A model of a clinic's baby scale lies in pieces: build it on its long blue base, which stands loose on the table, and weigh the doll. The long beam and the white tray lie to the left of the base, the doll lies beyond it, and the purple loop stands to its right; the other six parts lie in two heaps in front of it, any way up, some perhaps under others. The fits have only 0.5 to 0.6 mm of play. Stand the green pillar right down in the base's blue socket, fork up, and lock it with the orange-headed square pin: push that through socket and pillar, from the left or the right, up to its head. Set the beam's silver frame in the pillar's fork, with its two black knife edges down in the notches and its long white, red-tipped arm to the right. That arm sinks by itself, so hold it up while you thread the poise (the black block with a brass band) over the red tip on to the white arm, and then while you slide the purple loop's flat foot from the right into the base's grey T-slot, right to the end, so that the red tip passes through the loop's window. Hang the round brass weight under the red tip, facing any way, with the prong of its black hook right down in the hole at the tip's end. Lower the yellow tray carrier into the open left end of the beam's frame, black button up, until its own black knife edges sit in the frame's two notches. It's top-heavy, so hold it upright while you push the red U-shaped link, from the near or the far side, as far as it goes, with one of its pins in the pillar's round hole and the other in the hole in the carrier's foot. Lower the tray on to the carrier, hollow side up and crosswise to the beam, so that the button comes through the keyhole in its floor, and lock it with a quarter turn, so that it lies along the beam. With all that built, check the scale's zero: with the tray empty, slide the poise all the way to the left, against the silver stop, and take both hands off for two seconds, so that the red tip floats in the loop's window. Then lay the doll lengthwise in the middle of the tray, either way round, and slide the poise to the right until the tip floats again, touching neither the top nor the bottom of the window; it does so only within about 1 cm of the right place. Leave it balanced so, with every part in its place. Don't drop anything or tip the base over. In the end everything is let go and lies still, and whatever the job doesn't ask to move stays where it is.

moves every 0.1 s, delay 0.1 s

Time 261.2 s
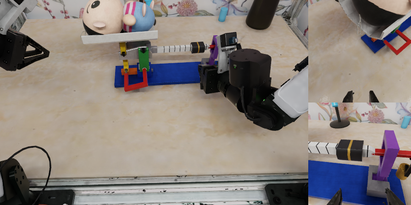C551 R536601367477529593597502524056 L437571348542565563584498446021

R514500488499505498500
R514500488499504498500
R514500490499504498500
R514501493499504498500
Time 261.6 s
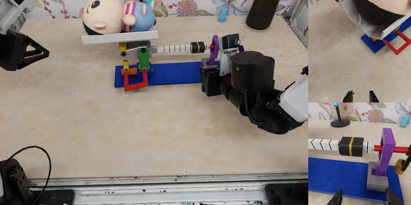C551 R537600365477529593597501523056 L437571348542565563584498446021

R512502495499504498500
R512503496499504498500
R512503496499504498500
R512502496500504498500
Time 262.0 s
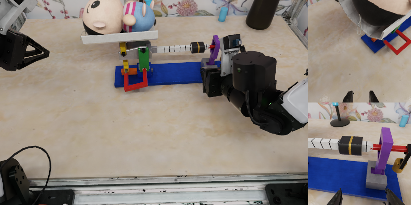C551 R538600364478530593597501523056 L437571348542565563584498446021

R510502497500504498500
R507501499
R504500500
hold
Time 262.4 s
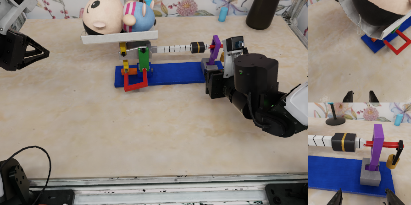C551 R540600364481530593598500520056 L437571348542565563584498446021

hold
hold
hold
hold
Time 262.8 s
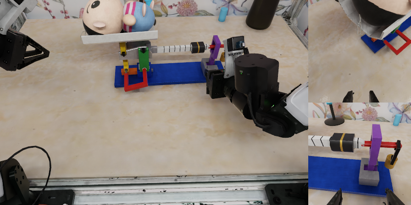C551 R540600363482530594598499519056 L437571348542565563584498446021

hold
hold
hold
hold
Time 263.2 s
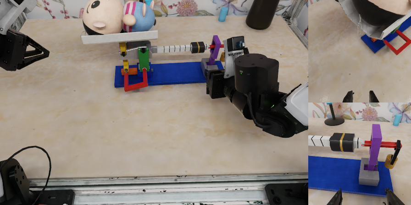C551 R540600363482530594598499519056 L437571348542565563584498446021

hold
hold
hold
hold
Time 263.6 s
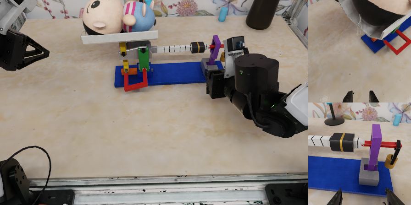C551 R540600363482530594598499519056 L437571348542565563584498446021

hold
hold
hold
hold
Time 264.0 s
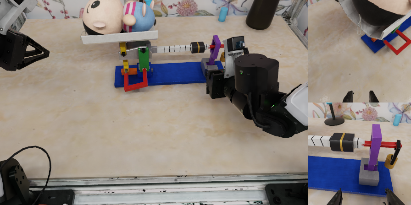C551 R540600363482530594598499519056 L437571348542565563584498446021

done
